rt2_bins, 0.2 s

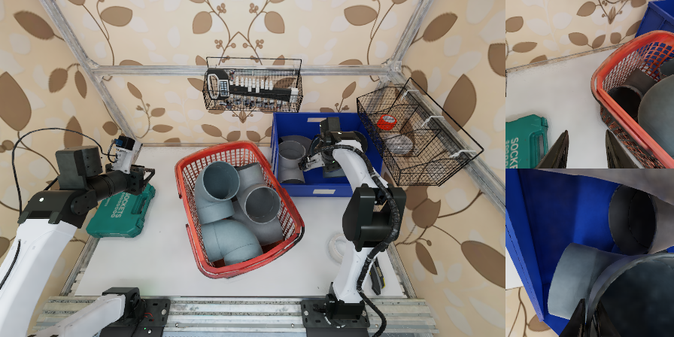R 483 -358 168, 40 -29 -87, 91 22 35, 10. L 328 265 316, 79 -25 -57, -30 -95 0, 36. Camera -54 -59 799, 63 1 -78, 0 -100 -1

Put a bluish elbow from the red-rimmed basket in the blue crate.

0 128 128 124 128 129 128 255 128 128 128 128 128 128 159
